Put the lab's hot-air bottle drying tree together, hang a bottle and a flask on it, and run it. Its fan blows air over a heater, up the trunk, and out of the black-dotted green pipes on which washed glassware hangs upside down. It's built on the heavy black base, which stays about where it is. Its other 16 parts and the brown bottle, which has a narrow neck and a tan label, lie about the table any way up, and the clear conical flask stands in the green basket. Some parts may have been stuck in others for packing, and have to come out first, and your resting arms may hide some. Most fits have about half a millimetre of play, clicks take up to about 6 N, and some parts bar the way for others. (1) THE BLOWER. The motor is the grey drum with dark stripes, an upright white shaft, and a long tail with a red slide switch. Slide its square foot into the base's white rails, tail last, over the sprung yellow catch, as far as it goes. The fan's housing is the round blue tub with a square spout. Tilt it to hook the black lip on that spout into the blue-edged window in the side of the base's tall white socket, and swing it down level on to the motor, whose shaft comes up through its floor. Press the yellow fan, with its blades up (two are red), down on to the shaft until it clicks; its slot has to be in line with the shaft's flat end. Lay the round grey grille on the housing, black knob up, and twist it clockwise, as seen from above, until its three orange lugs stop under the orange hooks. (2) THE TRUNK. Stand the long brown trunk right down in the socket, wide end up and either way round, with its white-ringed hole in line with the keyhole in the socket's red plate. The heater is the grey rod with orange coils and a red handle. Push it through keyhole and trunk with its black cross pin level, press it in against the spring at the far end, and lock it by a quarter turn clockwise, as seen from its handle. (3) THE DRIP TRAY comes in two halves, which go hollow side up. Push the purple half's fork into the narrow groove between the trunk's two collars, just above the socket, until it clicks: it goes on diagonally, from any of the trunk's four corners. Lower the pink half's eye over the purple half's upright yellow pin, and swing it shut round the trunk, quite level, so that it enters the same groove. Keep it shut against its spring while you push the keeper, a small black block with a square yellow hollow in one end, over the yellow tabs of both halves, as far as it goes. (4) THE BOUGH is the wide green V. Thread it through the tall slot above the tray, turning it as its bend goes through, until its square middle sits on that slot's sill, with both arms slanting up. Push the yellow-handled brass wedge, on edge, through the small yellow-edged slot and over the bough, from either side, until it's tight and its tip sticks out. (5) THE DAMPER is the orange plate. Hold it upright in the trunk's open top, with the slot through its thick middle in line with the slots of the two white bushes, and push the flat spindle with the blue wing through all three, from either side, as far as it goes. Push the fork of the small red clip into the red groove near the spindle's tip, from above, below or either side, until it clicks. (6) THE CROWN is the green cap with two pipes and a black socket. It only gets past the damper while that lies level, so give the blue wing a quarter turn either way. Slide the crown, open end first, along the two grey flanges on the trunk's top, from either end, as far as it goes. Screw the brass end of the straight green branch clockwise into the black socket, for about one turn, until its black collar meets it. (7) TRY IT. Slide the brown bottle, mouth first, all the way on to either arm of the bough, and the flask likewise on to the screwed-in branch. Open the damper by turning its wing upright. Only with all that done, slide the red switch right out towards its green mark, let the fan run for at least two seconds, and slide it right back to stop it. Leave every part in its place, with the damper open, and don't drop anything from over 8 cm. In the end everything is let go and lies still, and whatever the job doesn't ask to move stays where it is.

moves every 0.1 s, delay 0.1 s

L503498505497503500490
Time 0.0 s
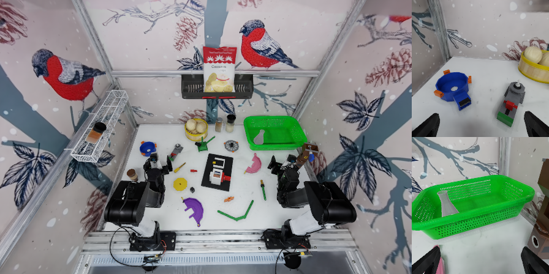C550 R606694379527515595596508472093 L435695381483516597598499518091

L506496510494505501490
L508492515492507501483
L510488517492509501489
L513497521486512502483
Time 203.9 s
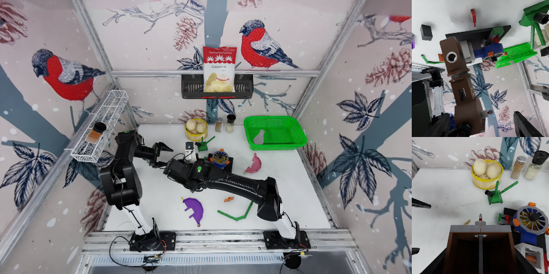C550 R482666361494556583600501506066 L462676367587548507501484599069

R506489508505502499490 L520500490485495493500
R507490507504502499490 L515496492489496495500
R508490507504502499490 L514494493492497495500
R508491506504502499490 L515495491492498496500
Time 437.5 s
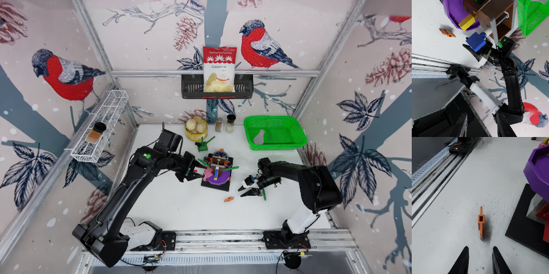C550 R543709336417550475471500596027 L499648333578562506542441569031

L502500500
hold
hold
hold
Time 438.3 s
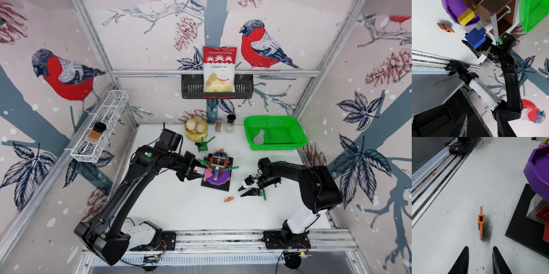C550 R543709337417550476471498596027 L499648333579561504542441569031

R491511497
R490514494499501499500
R489515493
R490514494
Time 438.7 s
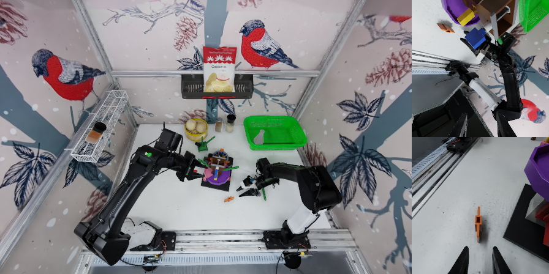C550 R541711336417550476471497596027 L499648333579561504542441569031

R490513496
R490514496
R493511496
R493510496499502500500
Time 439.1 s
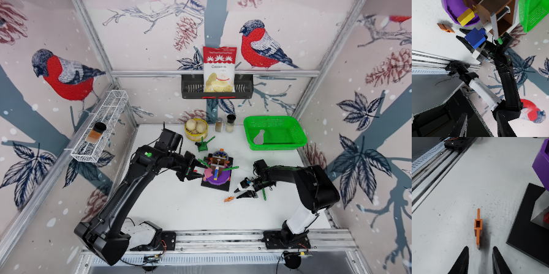C550 R538715336417550477472497596027 L499648333579561504542441569031

R493508495
R492508494
R491507495
R491506497
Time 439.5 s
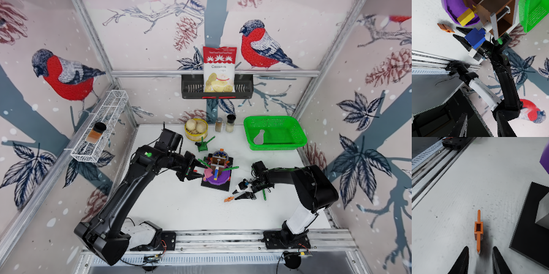C550 R536716335416550478472496596027 L499648333579561504542441569031

R492507496
R495506495
R497506495
R499505496
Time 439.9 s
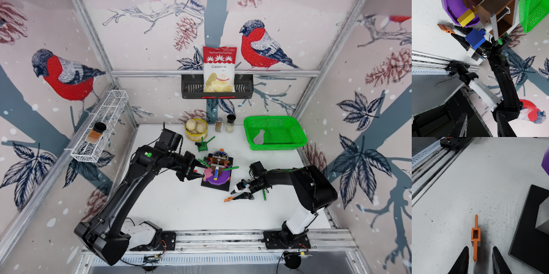C550 R534717335416550478473496596027 L499648333579561504542441569031

R499505495
R500505495
R500505495497500498500
R500504495
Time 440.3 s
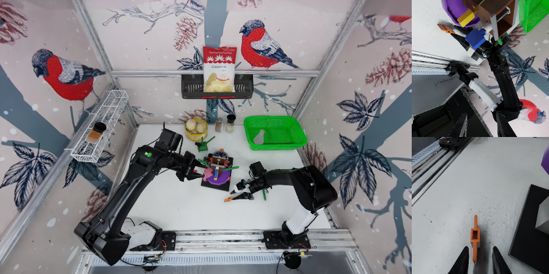C550 R534717335416550478473496596027 L499648333579561504542441569031

R500503497
R501502498
hold
hold
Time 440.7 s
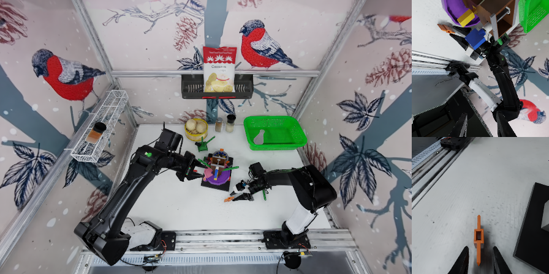C550 R534718334417550477473498596027 L499648333579561504542441569031

hold
hold
R500500500500500500474
R500500500500500500473
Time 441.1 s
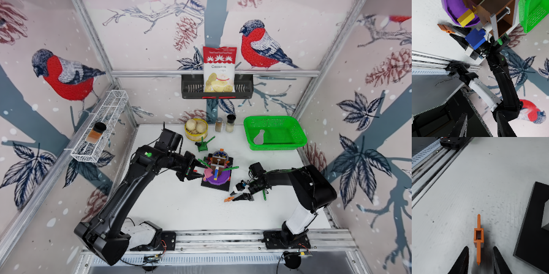C550 R534718334417551477473498596011 L499648333579561504542441569031

R500500500500500500490
hold
hold
hold
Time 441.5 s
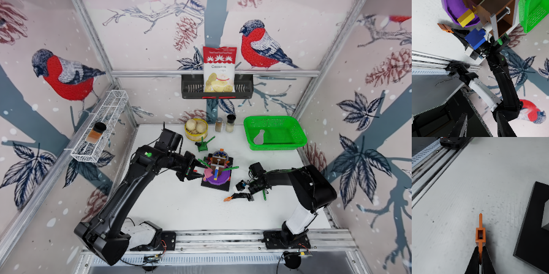C550 R534718334417551477473498596003 L499648333579561504542441569031

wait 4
R500487497
R500474493
R500463496503503500498
R500457501505506500498
R501460504506509499498
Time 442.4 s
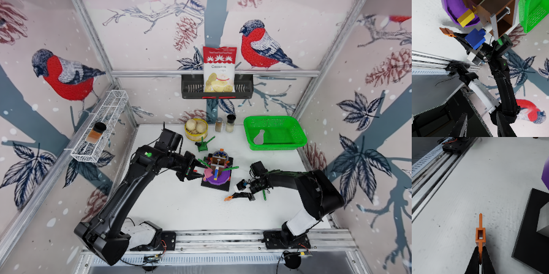C550 R534707334416551483476493597003 L499648333579561504542441569031

R501465504505511498498
R500467502505511498498
R500466501505511499498
R499466500506512500498
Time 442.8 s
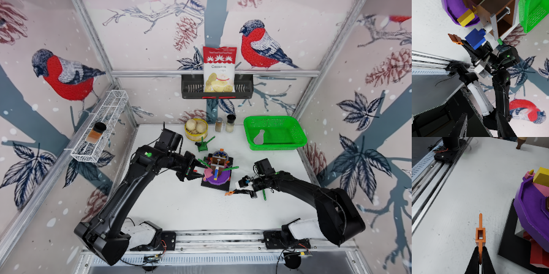C550 R534696334415553495485486598003 L499648333579561504542441569031

R498466499507512500498
R496466496507511500498
R495464497509511501498
R493458494512513503498
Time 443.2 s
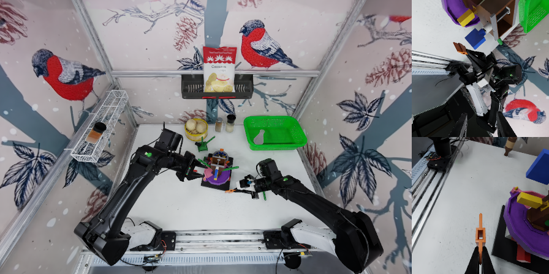C550 R533686331415553506493478597003 L499648333579561504542441569031

R491451491515515505498
R487447490517516508498
R485446494519518510498
R483451504519520511498
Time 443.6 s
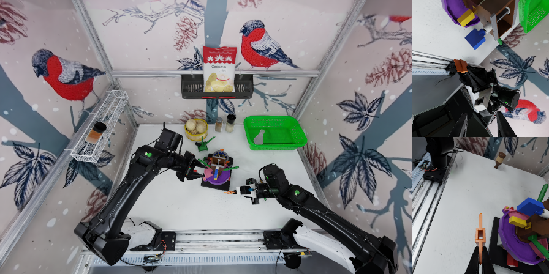C550 R528674323414547518500464593003 L499648333579561504542441569031

R482452513520522513498
R483454524520525515498
R483454528521527517498
R488460529518525516498
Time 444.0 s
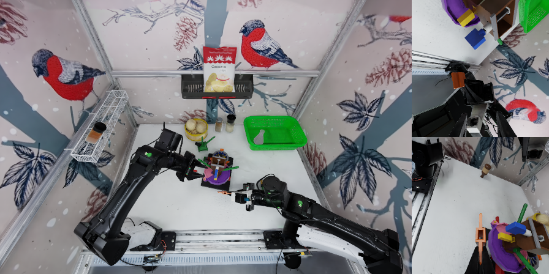C550 R521666322415536538515448584003 L499648333579561504542441569031

R493462528515522515498
R497465526512519514498
R497466521510516514498
R496466516510513515498
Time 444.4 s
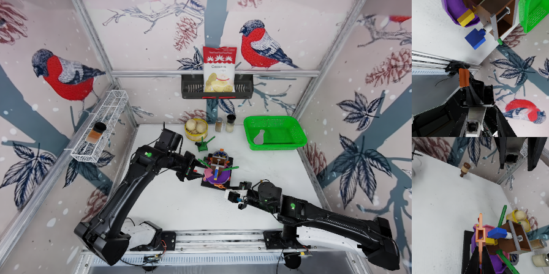C550 R519664327420531552527442577003 L499648333579561504542441569031

R497470513508511513498
R500473511507508512498
R501473509505506511498
R501474507505505510498
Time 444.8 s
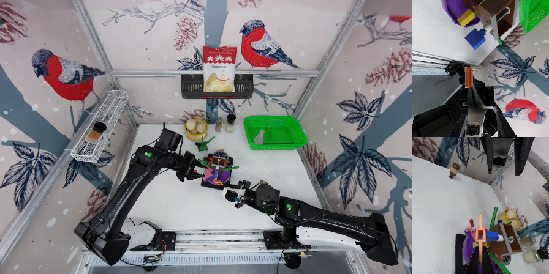C550 R518663328423526558533440572003 L499648333579561504542441569031

R501476506504504510498
R501476505504503510498
R500479503503502509498
R501483502502501507498
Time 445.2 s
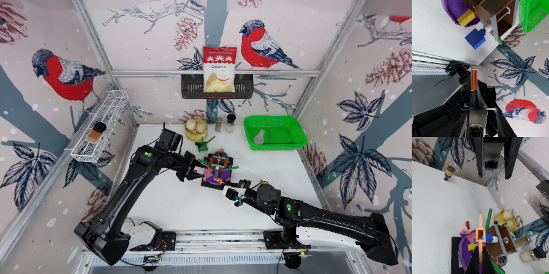C550 R518660330423521560538439570003 L499648333579561504542441569031

R501488501502501505498
R501493500
R500497500
hold
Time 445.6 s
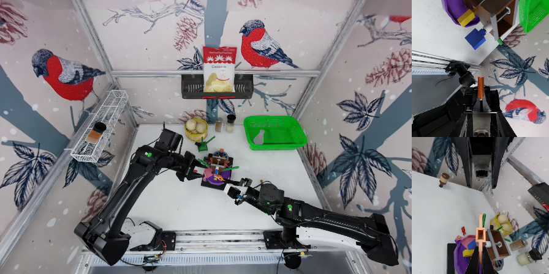C550 R518656330423516561542440568003 L499648333579561504542441569031

R500503499
R500503499
R500503499
R500503499
R500503499
R500503499
R500502499
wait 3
L508506500
L516512501501499500500
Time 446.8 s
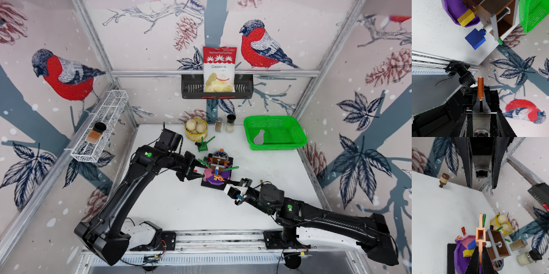C550 R518657330423517561541440569003 L499648333579561504542441570031

L515510502
L517505503503498499500
L516500506505497498500
L516501505505498498500
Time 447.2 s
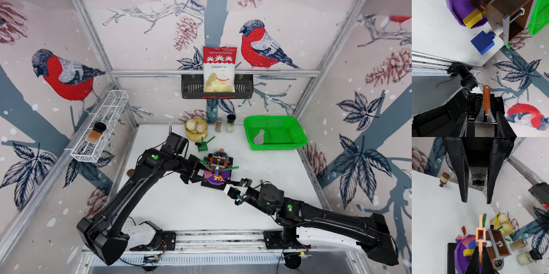C550 R518657330423517561541440569003 L504655333577563503543444571031

L513499504504498498500
L511497505504498498500
L511497504504499498500
L511499503504499498500
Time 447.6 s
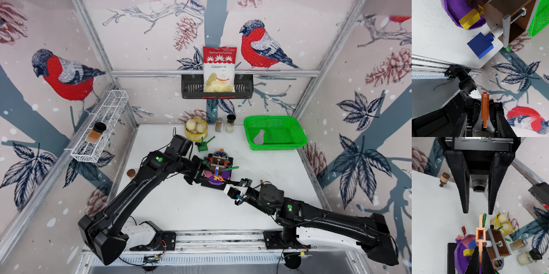C550 R518657330423517561541440569003 L507656333577563505542443571031

L511500503503499498500
L511500503503499498500
L511499503503500498500
L509498503503500498500
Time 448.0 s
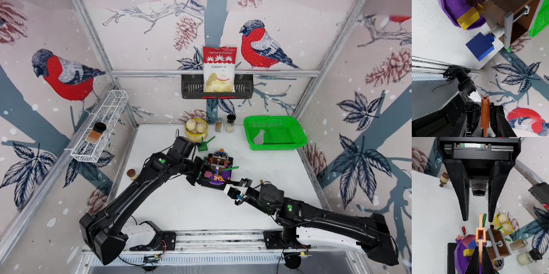C550 R518657330423517561541440569003 L508657333578563505541443571031

L507497503503500499500
L505497503
L505497502
L505497502
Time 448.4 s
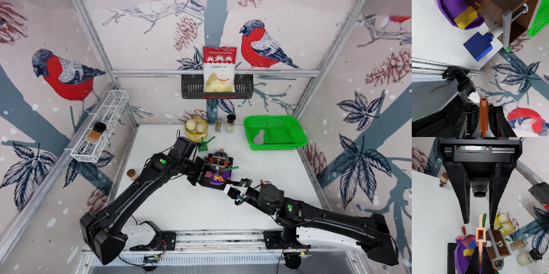C550 R518657330423517561541440569003 L509657333578563506541442570031

L505497502
L504497502
L503497502
L502498502
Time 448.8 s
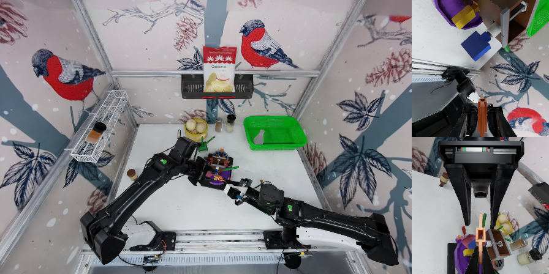C550 R518657330423517561541440569003 L510657334578562507541441570031

L501498501
L500498501
hold
hold
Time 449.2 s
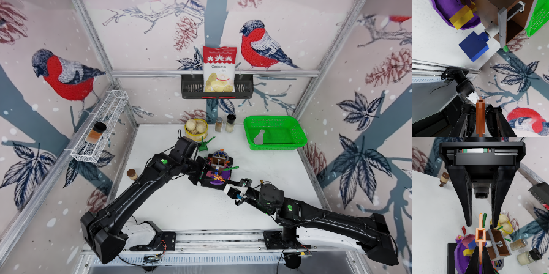C550 R518657330423517561541440569003 L510657334578562507541441569031

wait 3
L500499500500500499469
L500499499500500499469
L500499499500500499488
hold
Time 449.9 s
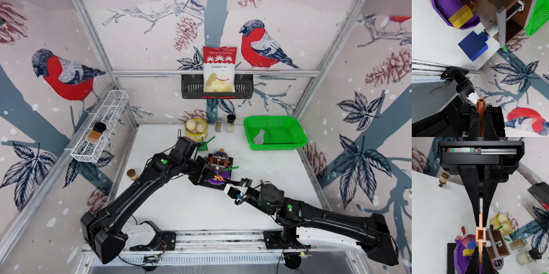C550 R518657330423517562542440568003 L510657334578562507541441569003

hold
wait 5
R500500500500500500534
R500501500500500500534
R505499496500500500522
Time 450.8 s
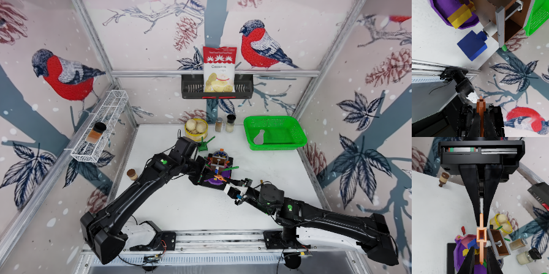C550 R518657330423517562542440568035 L510656334579561508540440569003

R510498492 L499503498
R514498489 L499504498
R515501491 L499504499
R513507495499502497500 L499502499
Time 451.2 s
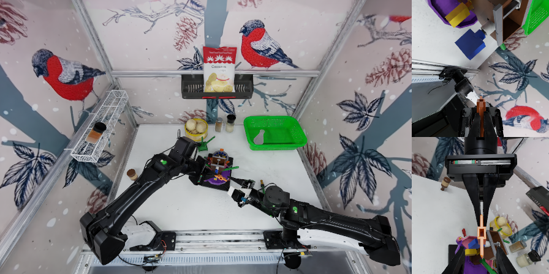C550 R521652326421513560542440568036 L510656334579561507540440569003

R511512497498503496500 L499502499
R509513497498503496500 L499502499
R509512497498502496500 L499502500
R510512498498503497500 L499502500
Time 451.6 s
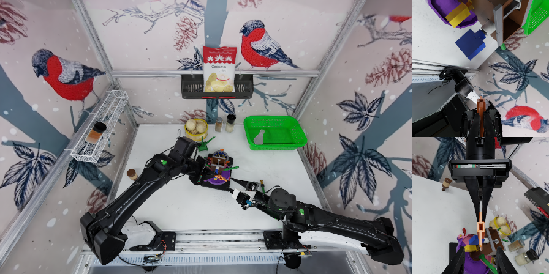C550 R524652324421514560541440568036 L510656334579561507540440569003

R509512499498503497500
R506512500498503497500
R504513503498503497500
R503513503498502497500
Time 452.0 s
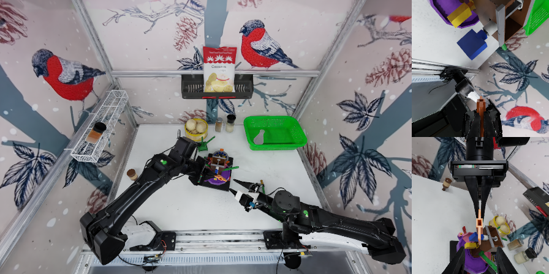C550 R525652323421513560541440568036 L510657334579561507540440569003

R502512503498502498500
R502512503498502497500
R501512503498502497500
R502509503498502498500
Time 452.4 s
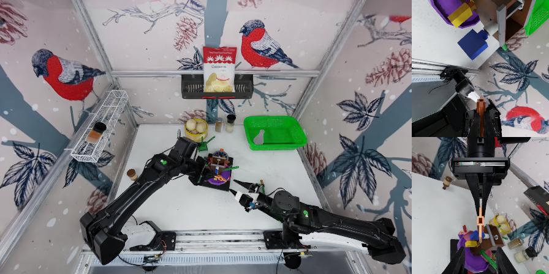C550 R525653323421515560541440569036 L510657334579561507540440570003

R502505502
R501502501
hold
hold
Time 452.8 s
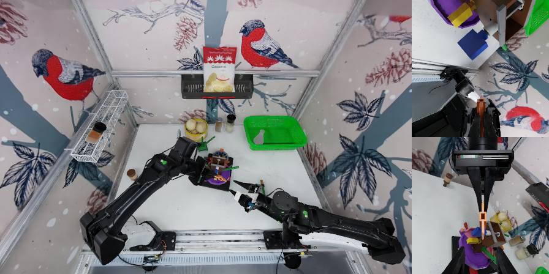C550 R526655323422517561541440569036 L510657334579561507540440570003

hold
hold
L511500499505504507498
L521499498509507512498
L522497499514509516498
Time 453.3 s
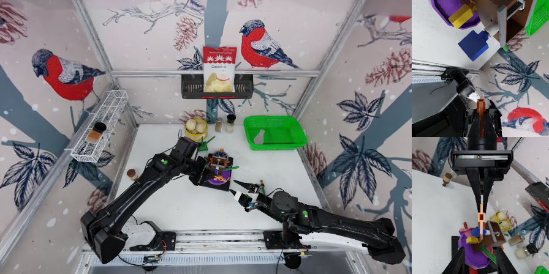C550 R526655323422517561541440569036 L515657333575566505548441564003

L513495502518508517498
L499495506520507518498
L492495508521507519498
L487496510521508520498
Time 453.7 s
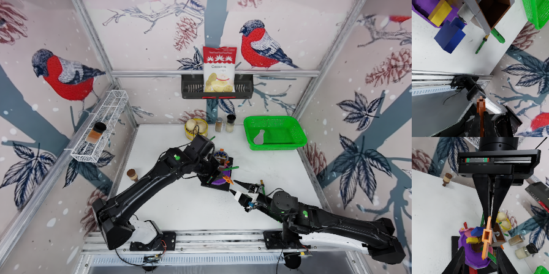C550 R526655323422517561541440569036 L518655333566574510561438550003

L484496511520508520498
L482497512519508519498
L481497512518508519498
R498507495505503496500 L482496511517508518498
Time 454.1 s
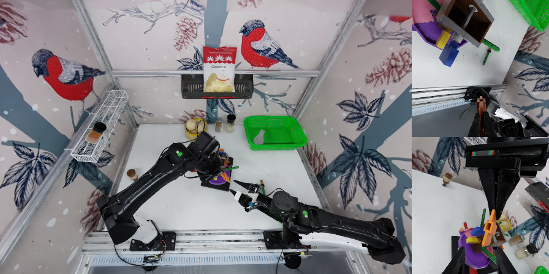C550 R526655323422517561541440569036 L515653336555581519575442532003

R496514490509507491500 L483495512516509518498
R495521487514510486508 L484496513515509518498
R497525491516514484508 L484496515514509518498
R500523498518517484509 L485497516514509518498
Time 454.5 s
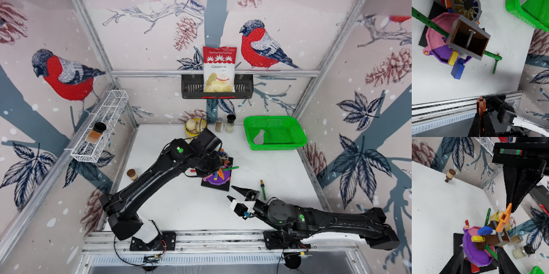C550 R523661317426520564535430562043 L511651339544585527585450517003

R502519500519518485505 L486497517514509518498
R502514505519518486505 L487497519514509519498
R501512507519518487500 L489497520514509519498
R500509513519517487500 L493498522513509519498
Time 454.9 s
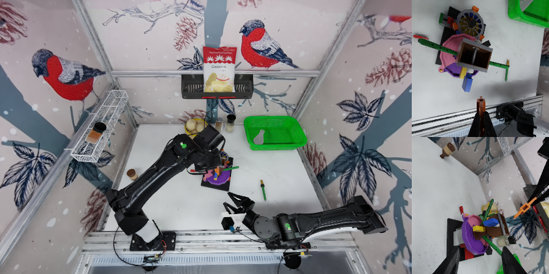C550 R520670316441520578526413541050 L509650346532588535594465502003

R498507515519516487500 L495499523512509519498
R496505522518515487500 L499501525512509519498
R495503526518514487500 L501503525512509518498
R495501529517513487500 L504504524511508517498
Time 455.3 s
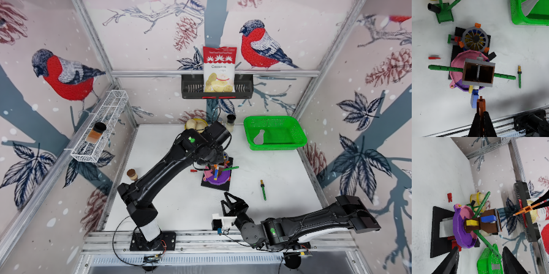C550 R517674322455514588515404523050 L510651353522588541598481490003

R495499526516511489500 L505504521509507515498
R495496522513508491500 L505502519508505512498
R498494514509505495500 L502501513506503509498
R498494511508504496500 L501501510505502507498
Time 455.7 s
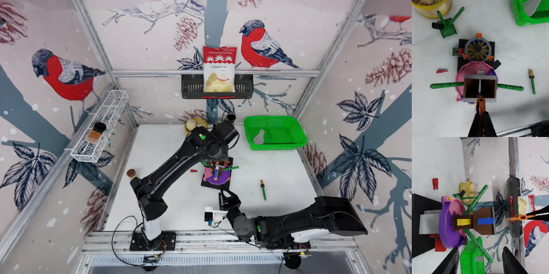C550 R516675328463508593507401511050 L513653357516588544598490483003

R498496509507504496500 L502500509505502506498
R498501511507504494500 L503500509505501505498
R498500510506504495500 L504501510504501505498
R498498510506504496500 L504501510504501505498
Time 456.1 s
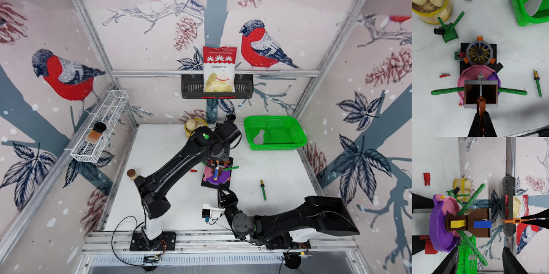C550 R515675331466504594503400505050 L514654359514588546598495480003

R498499509505504496500 L504501510504501504498
R498499509505503496500 L503502508504501504498
R498497506504502498500 L502500506504500503498
R498495504503501499500 L501499506503500502498
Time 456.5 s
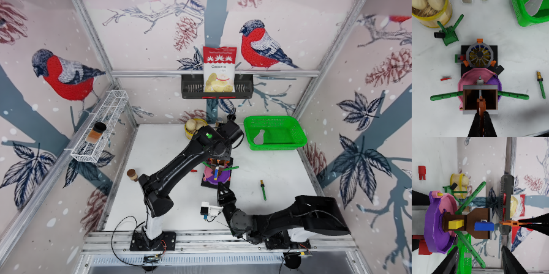C550 R514676333470501595499400501050 L515655360512587547598498478003

R498496501 L501499505503499502498
R498497501 L501499505503499502498
R498498501 L501498505503499501498
R498499501 L501498505503499501498
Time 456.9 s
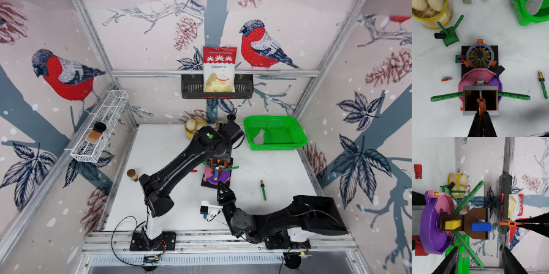C550 R514675333470500595499400500050 L515655361511587548598499478003

R498499501 L500497504
R498499501 L501498503
R499498501 L501499502
hold
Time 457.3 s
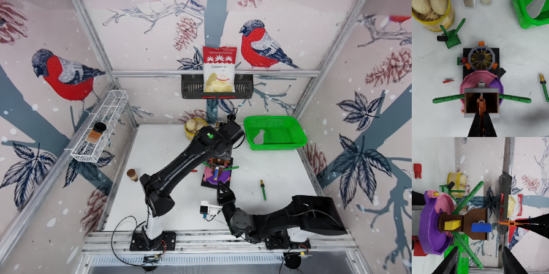C550 R514675334470500595498400499050 L515655362511586549598500479003

hold
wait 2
R496500508
R494500516501501501500
R494501515
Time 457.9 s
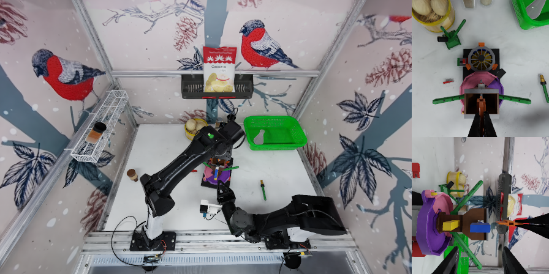C550 R514675337473500596499400499050 L515654362511586550598500479003

R493502513
R493500512
R492498512
R493499512
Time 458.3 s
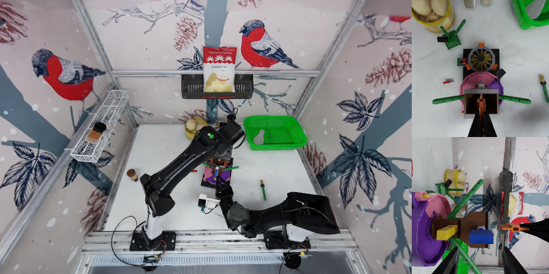C550 R513675341474499596499400499050 L515654362511586550598500479003

R492501508
R493502506
R493503506
R494503507
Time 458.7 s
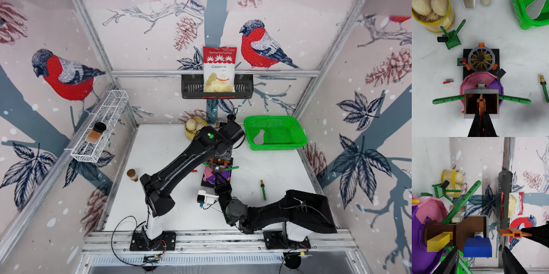C550 R512674344473498596500400498050 L515654362511586550598500479003

R494503508
R495503505
R496504501
R496505499
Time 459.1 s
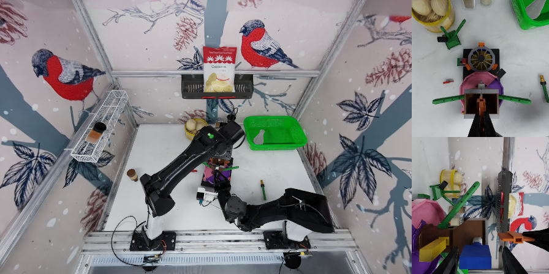C550 R511674346473498596500400498050 L515654362511586550598500479003

R497505499
R497505499
R497505499
R498505499
